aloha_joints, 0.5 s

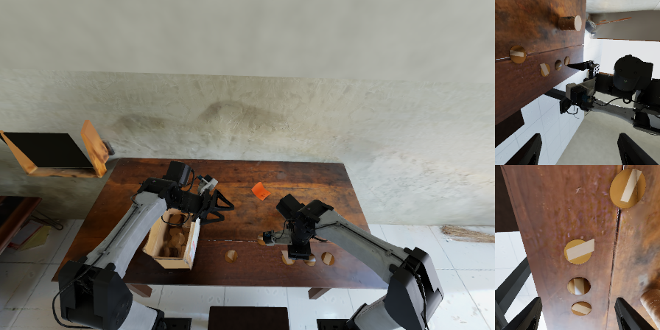R joints 37 94 72 -67 0 -50, 236 -135 117, 2 1 -100, 100 -6 1, 70. L joints -11 90 80 -61 61 -23, 286 101 267, -2 -89 -46, 1 -46 89, 72. Camera -49 47 867, 67 -2 -74, 0 -100 3
[-0.195, 1.567, 1.397, -1.067, 1.067, -0.407, 0.76, 0.638, 1.643, 1.265, -1.177, 0.006, -0.880, 0.73]

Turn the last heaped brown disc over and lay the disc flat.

done
